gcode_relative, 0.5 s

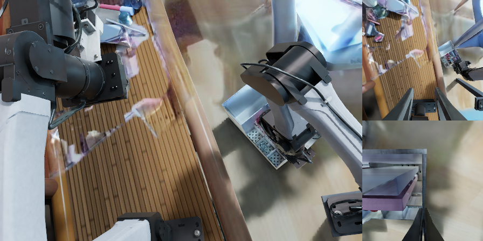R 197 -132 94, 8 -12 -99, -87 -50 -1, 3. L 259 204 620, 35 -3 -94, -3 -100 2, 38. Camera -5 0 1058, 36 19 -91, -12 -96 -25

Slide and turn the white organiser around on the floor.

T1 G91 G1 X-4.1 Y-47.2 Z0.4 A0.4 B0.1 C19.6 S0.0
T2 G91 G1 X-27.8 Y-113.2 Z-77.0 A0.1 B6.4 C3.7 S38.1
